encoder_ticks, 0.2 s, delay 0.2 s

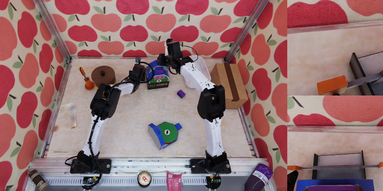R joints 21 129 117 -28 -1 19, 581 -75 183, 70 29 -65, 16 -95 -25, 46. L joints -26 137 93 12 -18 -11, 589 70 59, 86 -9 -50, -11 -99 0, 0. Camera -141 50 963, 51 -1 -86, 0 -100 1
2291,3515,3383,1726,2036,2263,46,1750,3603,3107,2183,1845,1924,0

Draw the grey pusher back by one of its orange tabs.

2271,3492,3336,1756,2031,2245,0,1750,3603,3107,2183,1845,1924,0
